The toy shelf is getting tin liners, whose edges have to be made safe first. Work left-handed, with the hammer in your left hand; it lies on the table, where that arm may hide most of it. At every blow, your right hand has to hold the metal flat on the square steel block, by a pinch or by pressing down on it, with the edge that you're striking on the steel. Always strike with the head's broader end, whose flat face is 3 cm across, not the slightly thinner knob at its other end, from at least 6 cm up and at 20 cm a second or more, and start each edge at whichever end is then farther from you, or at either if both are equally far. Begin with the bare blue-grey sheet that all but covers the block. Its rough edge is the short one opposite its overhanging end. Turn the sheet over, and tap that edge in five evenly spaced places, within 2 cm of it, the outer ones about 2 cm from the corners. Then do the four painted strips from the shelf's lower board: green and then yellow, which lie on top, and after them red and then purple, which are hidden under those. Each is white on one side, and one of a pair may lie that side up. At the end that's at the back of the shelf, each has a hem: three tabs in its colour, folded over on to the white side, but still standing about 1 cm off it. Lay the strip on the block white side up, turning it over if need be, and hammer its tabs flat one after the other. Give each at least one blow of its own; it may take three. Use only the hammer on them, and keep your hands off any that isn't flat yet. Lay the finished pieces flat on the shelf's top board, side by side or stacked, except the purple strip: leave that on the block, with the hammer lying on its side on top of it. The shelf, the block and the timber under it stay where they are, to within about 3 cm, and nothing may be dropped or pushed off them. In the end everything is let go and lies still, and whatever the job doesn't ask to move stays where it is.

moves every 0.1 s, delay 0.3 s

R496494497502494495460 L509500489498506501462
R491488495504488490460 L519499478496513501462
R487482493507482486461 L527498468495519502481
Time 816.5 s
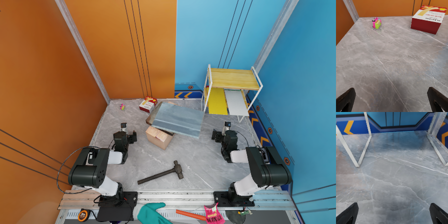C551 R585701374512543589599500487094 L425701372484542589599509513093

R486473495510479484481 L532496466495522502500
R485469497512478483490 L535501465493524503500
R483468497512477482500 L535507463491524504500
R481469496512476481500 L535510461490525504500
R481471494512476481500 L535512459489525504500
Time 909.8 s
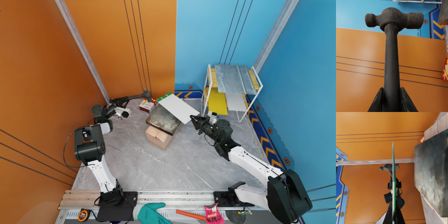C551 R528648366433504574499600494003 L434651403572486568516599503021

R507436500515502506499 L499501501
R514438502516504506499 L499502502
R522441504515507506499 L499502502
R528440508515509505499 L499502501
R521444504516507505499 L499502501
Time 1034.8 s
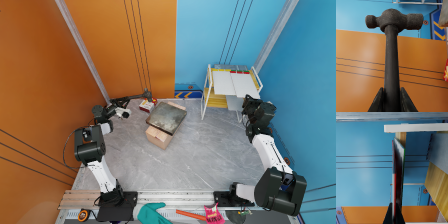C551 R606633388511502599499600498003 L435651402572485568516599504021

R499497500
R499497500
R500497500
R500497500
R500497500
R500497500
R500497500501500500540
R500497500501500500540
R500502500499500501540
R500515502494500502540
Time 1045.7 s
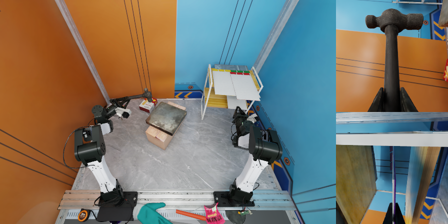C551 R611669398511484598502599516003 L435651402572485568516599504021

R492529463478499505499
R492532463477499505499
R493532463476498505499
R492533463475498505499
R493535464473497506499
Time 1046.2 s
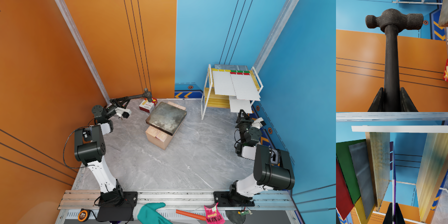C551 R606656380510482598504598517003 L435651402572485568516599504021

R493537465471496506499
R493536465470496506499
R492535466470495506499
R488532468470494507499
R484528469470493508499
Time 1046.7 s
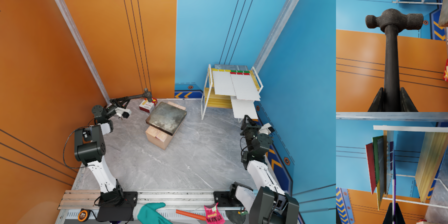C551 R603649363508491599506599509003 L435651402572485568516599504021

R475528473472491508499
R468529475473490509499
R461532481474490509499
R457533486476490509499
R457530488478491507499
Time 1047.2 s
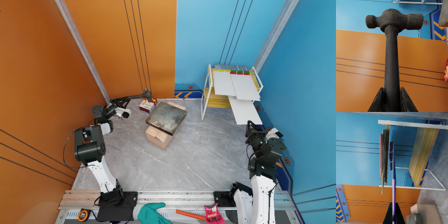C551 R599642350504504600507600496003 L435651402572485568516599504021

R463526489479495506499
R468524491482496505499
R469522493485496504499
R469522497490493504499
R468521501494490503499
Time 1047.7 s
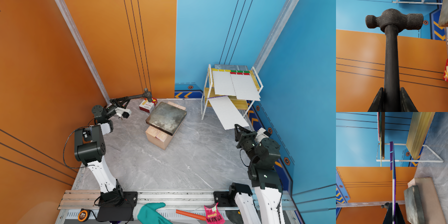C551 R578640344484514598507599487002 L435651402572485568516599504021

R467524507497488503499
R464528512499487503499
R462533516498486504499
R461534519498486504499
R461532519499486504499
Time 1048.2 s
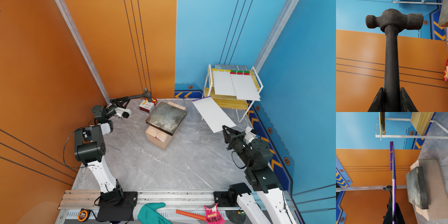C551 R563641343467511594506599490002 L435651402572485568516599504021

R460529517501485505499
R458525515503484505499
R458523513504484505499
R458523512504484505499
R459520511505484506499
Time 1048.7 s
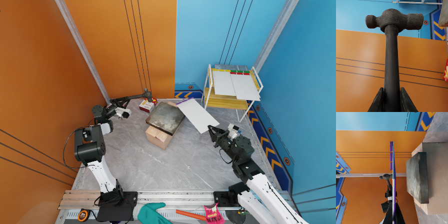C551 R548651350450508586504600494002 L435651402572485568516599504021

R463522512504486506499
R466526513504488505499
R471531512502491504499
R476532511501494503499
R484526507500496502499
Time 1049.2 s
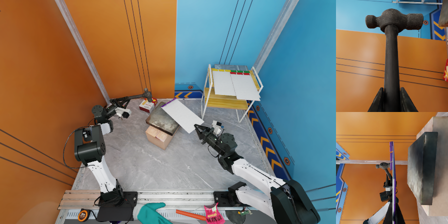C551 R532659357435500576500600500003 L435651402572485568516599504021

R490523504498497500499
R493522503496498499499
R493526503494499498499
R493531503492499496499
R493532503491499496499
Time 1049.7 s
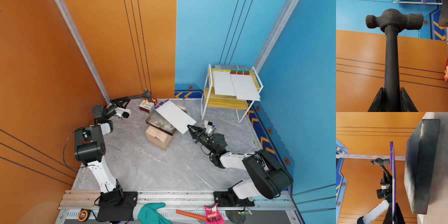C551 R525667362430495572497600504002 L435651402572485568516599504021

R496530503491499495499
R497529502491499495499
R497529501491499494499
R497531502490500493499
R498533502490500493499
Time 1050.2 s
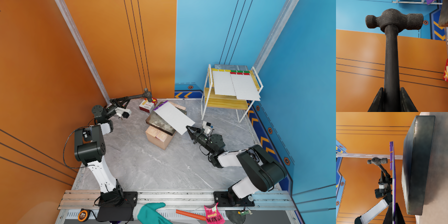C551 R524670362430496571498600503002 L435651402572485568516599504021

R498533502489500494499
R497532501489499494499
R497530501489499494499
R497529501490499495499
R498529501490500495499
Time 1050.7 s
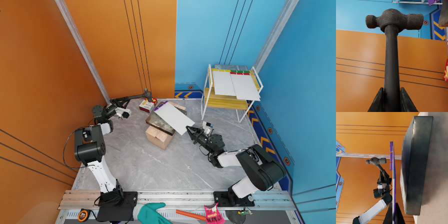C551 R524671362430497571499600503002 L435651402572485568516599504021

R498529501490500495499
R498526501490500495499
R498521500492499496499
R499514500494500497499
R500509500497500498499
R500509500497500498499
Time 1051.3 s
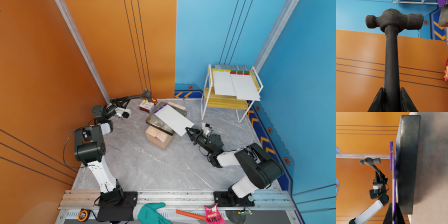C551 R523676362429502571502600498002 L435651402572485568516599504021

R500509499497500498499
R500509499497500498499
R500509499497500498499
R500508499497500498499
R500508499497500498499
R500508499497500498499
R500508499497500499499
R500508499497500499499
R500508499497500499499 L514499506498503496490
R501508499496500499499 L527499511496507491490
R501508499496500499499 L537498515494511487490
R501507499497500499499 L545497519495513485490
R501507499497500499499 L545495519495513485490
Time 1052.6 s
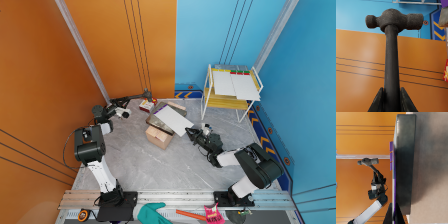C551 R523676363429504571502600497003 L435651402572485567518598503021

R501507499 L541491519496512484490
R501507499 L537488519496510483490
R501507499 L536487520496509482490
R501506499 L523504515498504494490
R501506499 L511521511501500507490
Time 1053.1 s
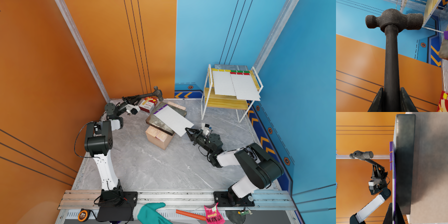C551 R523676363429504571502600497003 L453653408581480554532594488021

R501506499 L501537508503497518490
R501506499 L496549508504496524490
R501506499 L497557505503497528490
R501506499 L499558501503498530490
R501506499 L501555496504500531490
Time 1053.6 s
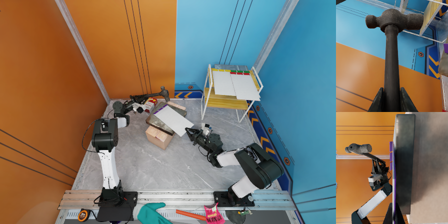C551 R523676363429504571502600496003 L462657411585481549529595486021

R501506499 L503552493507502533490
R500506499 L502545494501503520490
R501506499 L500537496494503506490
R501505499 L498540497489503500490
R501505499 L498525497489503493490
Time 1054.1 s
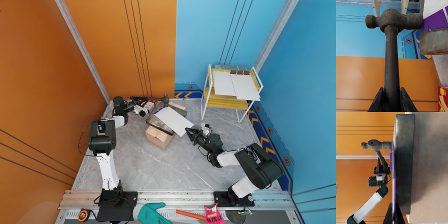C551 R523677363429504571502600496003 L462662412585499552502600499021

R500505499 L498509497490504487490
R501504499 L499505496492504487490
R501504499 L502485495496505484490
R500504499 L504465492501506482490
R500504500 L506462490504507485490
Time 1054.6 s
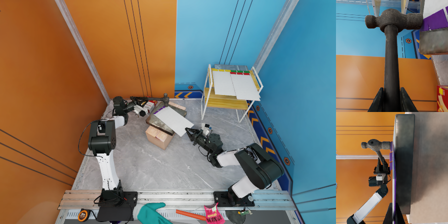C551 R523677363429504571502600496003 L462664413584498554506600494021

R500504500 L507455490505507484490
R500503500 L507452492505506482490
R500503500 L506458494505505485490
R500503500 L504483497507502498490
R500503500 L504511500507500510490
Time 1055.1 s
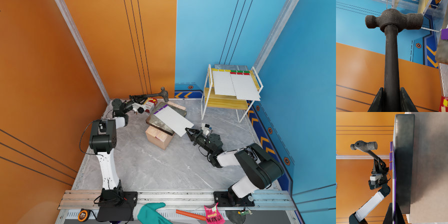C551 R523677362429504571502600496003 L461656412583484553525596488021

R500503500 L504535502505499520490
R500503500 L504548502504500526490
R500503500 L505555499503500529490
R500503500 L505554496504501531490
R500503500 L504549492505502532490
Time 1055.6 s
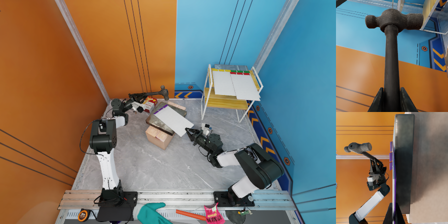C551 R523677362429504571502600496003 L461654412584484551522597494021

R500502500 L504547490507503534490
L502540493501504519490
L499533495494504505490
L496536496489503499490
L496521496490503492490
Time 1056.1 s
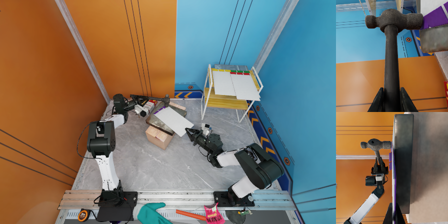C551 R523677362429504571502600496003 L464660412585503553492599507021

L497505495491504486490
L498500495494505487490
L502480493498507484490
L506461490503508482490
L508460488505509484490
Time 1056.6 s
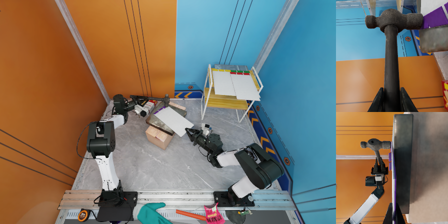C551 R523677362429505571502600496003 L463661412584502555497600501021

L510455486507510484490
L510453488507508482490
L509460490506507485490
L507485493506505499490
L507510496507503512490
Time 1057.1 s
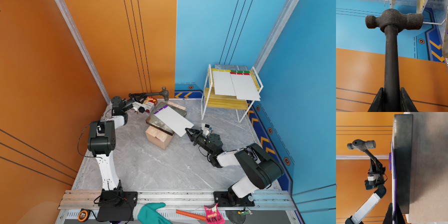C551 R523677362429505571502600496003 L461652412582487555518598498021

L506531499506502521490
L506543498505502527490
L506548496504502530490
L505548493505503531490
L506543490501504529490
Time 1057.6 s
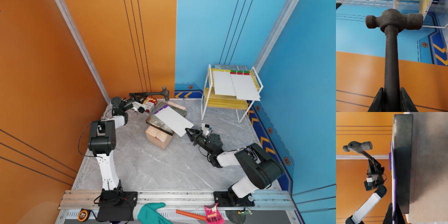C551 R523677362429505571502600496003 L462653411584487552514599501021

L506545488497504527490
L502542491495504516490
L498536493496505507490
L496529494494505497490
L496519495492505490490
